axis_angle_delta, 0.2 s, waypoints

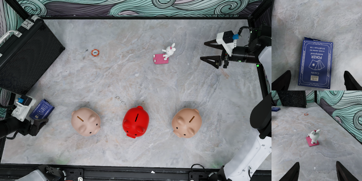R 497 -273 125, 29 89 -34, 95 -31 0, 63. L 237 422 35, 46 -23 -86, -44 -90 1, 94. Camera 137 -17 758, 29 3 -96, 2 -100 -2

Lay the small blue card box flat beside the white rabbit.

right gripper: 6.4
left position: 0.9 0.0 -0.6; rotation: -0.14 -0.64 0.76 1.6; gripper: 9.4
